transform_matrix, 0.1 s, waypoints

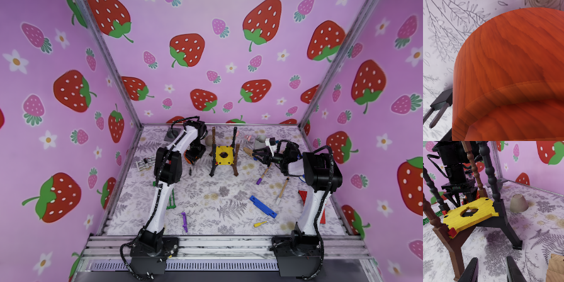R 424 -178 118, 34 94 -8, 90 -35 -25, 27. L 422 146 60, -11 1 -99, 82 -56 -10, 59. Camera -124 55 882, 64 0 -77, 0 -100 -1
right matrix: 0.261 0.903 0.342 0.424 -0.018 -0.350 0.937 -0.178 0.965 -0.251 -0.075 0.118; gripper: 0.027
left matrix: 0.554 0.824 -0.114 0.422 0.831 -0.557 0.014 0.146 -0.052 -0.103 -0.993 0.060; gripper: 0.059

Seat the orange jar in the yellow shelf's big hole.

right matrix: 0.265 0.901 0.343 0.425 -0.018 -0.351 0.936 -0.179 0.964 -0.254 -0.077 0.118
left matrix: 0.562 0.827 -0.004 0.440 0.827 -0.562 0.007 0.143 0.003 -0.007 -1.000 0.071
